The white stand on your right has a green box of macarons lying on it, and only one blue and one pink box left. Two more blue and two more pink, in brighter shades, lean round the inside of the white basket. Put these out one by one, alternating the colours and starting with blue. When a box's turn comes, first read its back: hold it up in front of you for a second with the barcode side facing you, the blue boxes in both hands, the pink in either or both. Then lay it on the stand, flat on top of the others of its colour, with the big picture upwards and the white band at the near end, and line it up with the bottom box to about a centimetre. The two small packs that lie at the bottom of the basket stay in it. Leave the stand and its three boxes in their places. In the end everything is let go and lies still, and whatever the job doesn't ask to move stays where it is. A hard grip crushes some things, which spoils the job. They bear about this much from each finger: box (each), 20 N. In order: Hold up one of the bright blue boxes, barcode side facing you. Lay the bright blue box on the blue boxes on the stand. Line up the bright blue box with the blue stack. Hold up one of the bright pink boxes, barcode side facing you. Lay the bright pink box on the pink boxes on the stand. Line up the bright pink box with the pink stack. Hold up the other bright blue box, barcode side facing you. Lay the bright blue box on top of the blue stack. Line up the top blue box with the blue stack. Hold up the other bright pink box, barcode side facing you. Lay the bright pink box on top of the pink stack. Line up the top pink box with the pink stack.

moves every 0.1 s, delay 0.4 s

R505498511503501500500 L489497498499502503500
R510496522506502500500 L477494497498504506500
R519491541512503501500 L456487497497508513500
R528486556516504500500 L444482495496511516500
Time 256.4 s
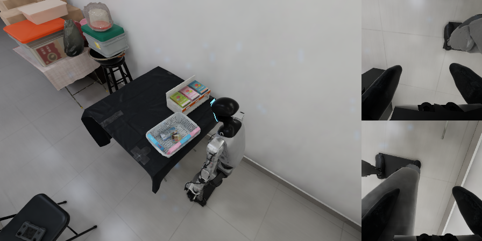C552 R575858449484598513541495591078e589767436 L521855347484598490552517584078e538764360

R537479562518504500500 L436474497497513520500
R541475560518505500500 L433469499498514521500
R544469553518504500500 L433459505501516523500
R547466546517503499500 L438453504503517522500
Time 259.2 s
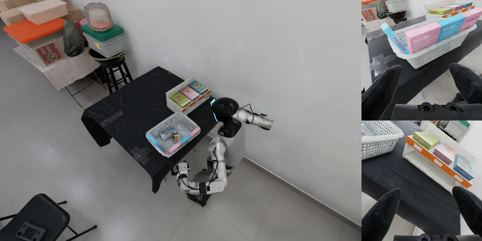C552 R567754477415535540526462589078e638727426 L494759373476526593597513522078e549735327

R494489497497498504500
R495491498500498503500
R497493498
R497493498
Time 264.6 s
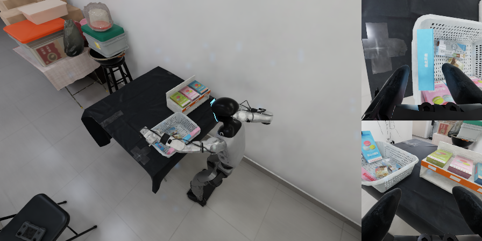C552 R560747472408530526522484596078e639723433 L451758412490586550572472564051e496717377

L499502501500500500491
L499501499500500500491
L499500498500500501491
L499500498499500500491
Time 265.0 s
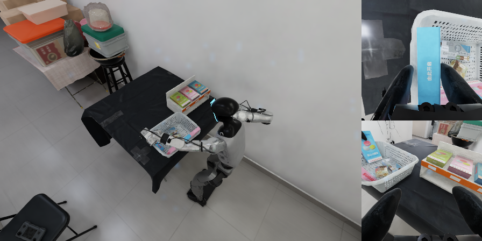C552 R560747472408530526522484596078e639723433 L451763414490586550571471564038e496718381

L500500499500500500491
L500501498499499500491e500500499
L500501499499500501491
L500501499499499500491
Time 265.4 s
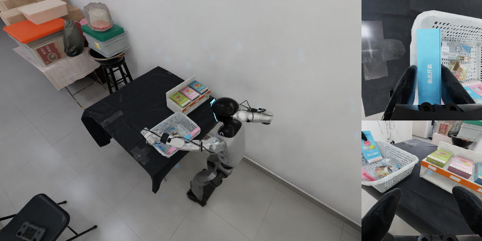C552 R560747472408530526522484596078e639723433 L450763414490586550572471564025e496718382

L500501499500500500495
L500501499500500500495
L500501499500500500495
L500501499500500500506
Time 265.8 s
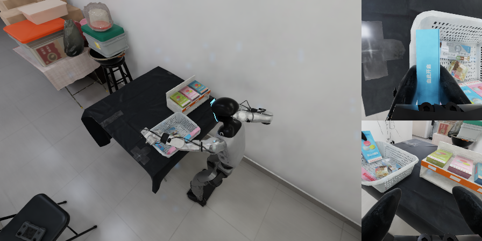C552 R560747472408530526522484596078e639723433 L450763414490586549572472564022e496718381

hold
hold
R495497500496496504479 L501491498500498499500
R489495500492492509479 L502481497501497498500
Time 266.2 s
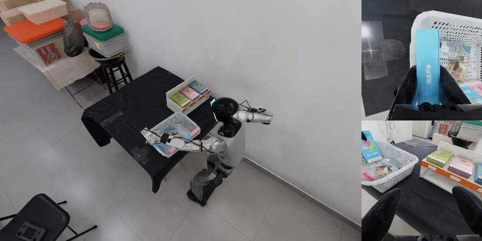C552 R560747472408530526522484596078e639723433 L450763414490586550571471564022e496718381

R484491501487488514487 L502459507502504505500
R483490501485486516500 L501440520503513513500
R486490501486486514500 L502436530499524523500
R489491502487487512500 L502442530494528530500
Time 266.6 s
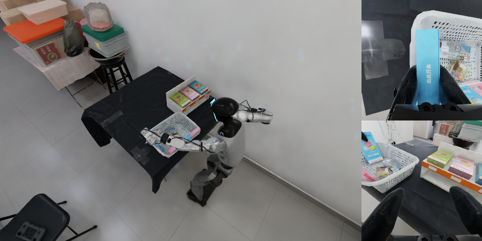C552 R558746472406526521518487597060e638725436 L450762413490587548570472566022e496717381

R492493501490489509500 L500453525489530535500
R493493501492491507500 L500458525487530537500
R494493501493492506500 L500465524485528538500
R494493501494491505500 L499467523485527539500
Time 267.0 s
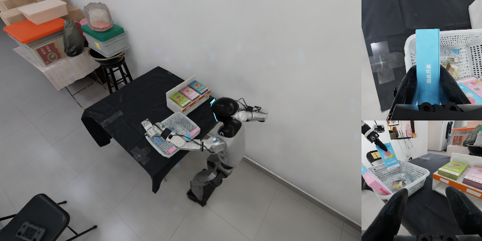C552 R552743472401512501502505600058e635729444 L450743420481584550586489550022e496711379

R494493501494491505500 L500469523485527540500
R494493500495491504500 L501469523486527540500
R494492500495491504500 L504470525487527541500
R494492500495491504500 L505470525488527541500
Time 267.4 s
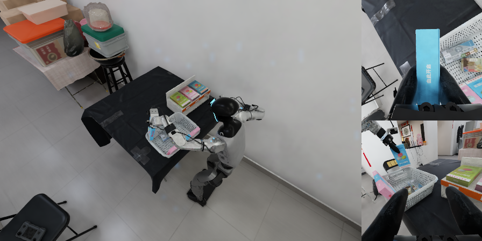C552 R550740472401504489490513599058e632731449 L450732427463581545593534516022e497708377

R494491501495490504500 L508472526489527542500
R495491501495490503500 L510475525489527541500
R495490501495489503500 L513477525491527541500
R495489501495489502500 L516477525493528541500
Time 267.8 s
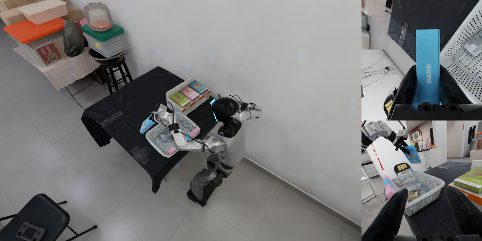C552 R547738472403498478478517596058e629732454 L451725434443567546567571479022e497708375

R495488501495489502500 L520479524495529541500
R496488501495489501500 L524479524497531540500
R497486501496489501500 L530481522499533539500
R497485501496488500500 L534482520500534538500
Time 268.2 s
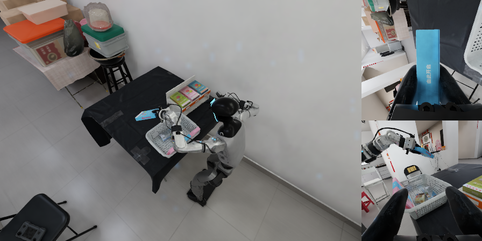C552 R545735472407493465464521591058e625731459 L455721442434545560518587454022e497708371

R497484501497488499500 L539485516501536536500
R498484502497488498500 L543487514501537534500
R499484502497489497500 L547491509501539531500
R499483502497490496500 L549493505501540528500
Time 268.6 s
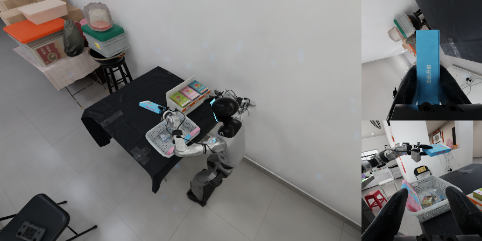C552 R544731472412491453452525584058e621729464 L464718449447522582462580454022e498709365

R500481502497490495500 L550496499500542524500
R501480502498491494500 L551499495499543522500e498502504
R502480503498493493500 L553499491498544518500e497501509
R503481503498494493500 L554498489498545515500
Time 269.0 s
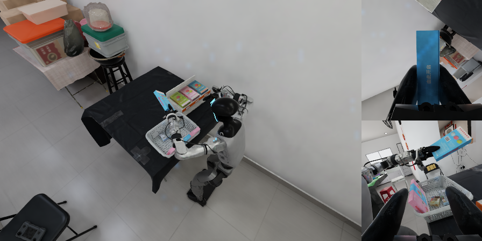C552 R543726472420492441441529575058e616725469 L481718452486509599421559484022e499710362

R503481503499495493500e492489504 L551498486496542511500
R503482503499497493500e493491503 L547499485494540509500
R503487503500499493500 L536501486493532506500
R503489503500500494500 L528500488494526504500
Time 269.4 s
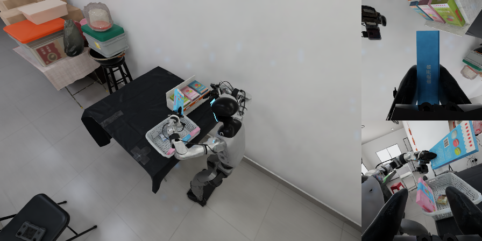C552 R544720472427497432436536568058e612719472 L500721449538515591415543529022e498709364

R503490503 L516498491496517503500
R502491502501500499500 L511495495498512502500
R501494502 L504494499500505502500
R500494502 L501492501
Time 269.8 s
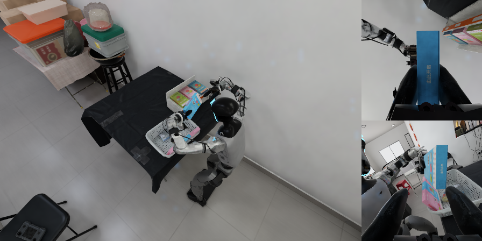C552 R544716472429502430437542565058e610716473 L515723444572525565432543559023e497708370

R500495502 L499491503503500501500
R500495502 L499491503504500501500
R500495501 L498491504504499501500
R500495501 L499491504504499502500
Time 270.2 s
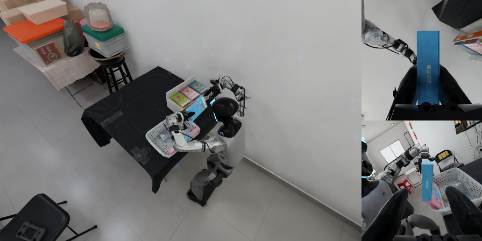C552 R545715472430503429437544564058e609715473 L518724442578528555438545564023e497707373

R500496500 L499492503503499501500
R500498500 L500494502
L499497501
L500498501
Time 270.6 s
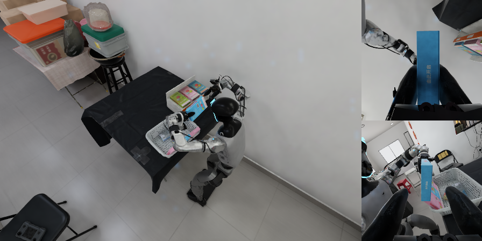C552 R545714473429503429437543565058e609715473 L518723442578528556438545564023e497707373

hold
hold
hold
hold
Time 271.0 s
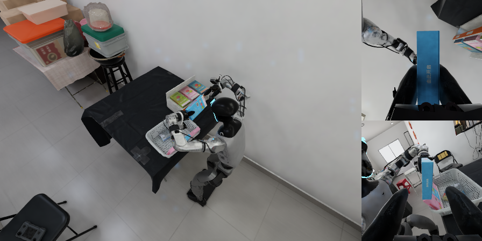C552 R545713473429503430437542565058e609715473 L518722442577528557437543565023e497707373

R493501493
R485501486499500500500
R479502478498499501495
R476503475497499501495
R478505477497500500491
R481504480498500500491e491519504
R487503485498499500491e491519504
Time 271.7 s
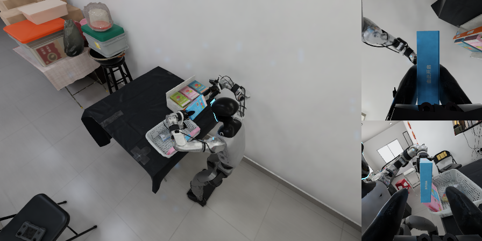C552 R541713469428503430437541566056e609716473 L518721442578528557437543565023e497707373

R490501488499499500491
R495502494501500499491
R498502497501500500491
R500500498500499500491
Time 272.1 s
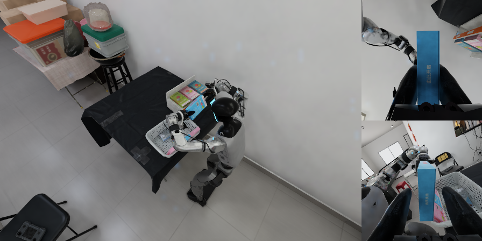C552 R534714462429499430436543564044e607720474 L518721442578527557437543565023e497707373

R500500498500499501491
R500500498499499500491
R500501499499499500491
R500500499500500500491
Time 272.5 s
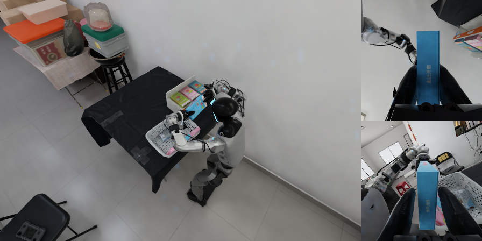C552 R533715461428501430437543565032e605722475 L518721442578528557437543565023e497707373

R500500499500500500491
R500500499500500500495
R500500499500500500495
R500500499500500500495
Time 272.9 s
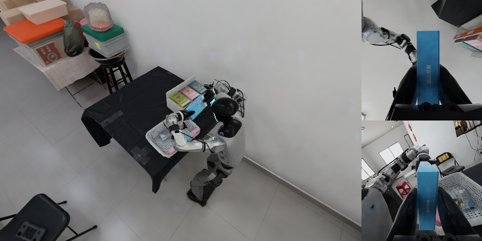C552 R533715461428500430437543565024e605723475 L518721442578527557438543565023e497707373

R500500499500499500506
hold
hold
hold
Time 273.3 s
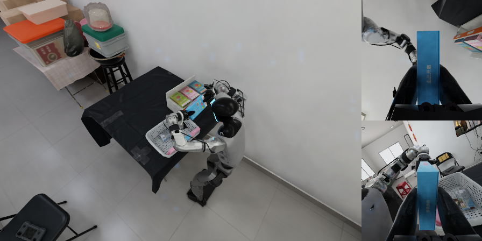C552 R533715461428500430437543565024e605723475 L518721442578527556438543565023e497707373

hold
hold
hold
hold
